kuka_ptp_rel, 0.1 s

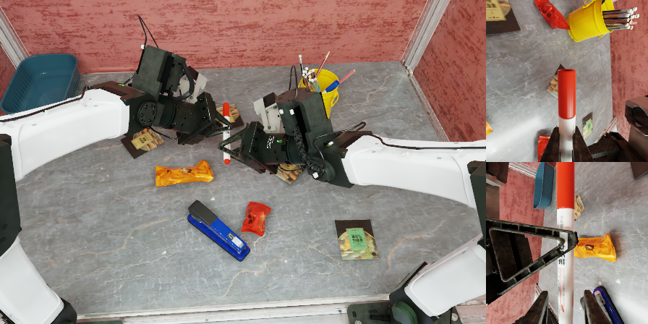R joints 35 85 47 9 -24 57, 307 -3 157, 40 79 -47, 9 -55 -83, 35. L joints -30 100 73 -19 28 -43, 362 5 162, 29 -71 -64, -10 -69 72, 13. Camera -121 -1 697, 59 -4 -81, -7 -100 0

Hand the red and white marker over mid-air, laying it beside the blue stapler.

R: PTP_REL {A1 -0.27, A2 -0.65, A3 -0.46, A4 -0.19, A5 -0.19, A6 -0.43}
R: GRIP(36.9)
L: PTP_REL {A1 -0.05, A2 -0.13, A3 0.05, A4 -0.22, A5 -0.07, A6 0.03}
L: GRIP(0.0)
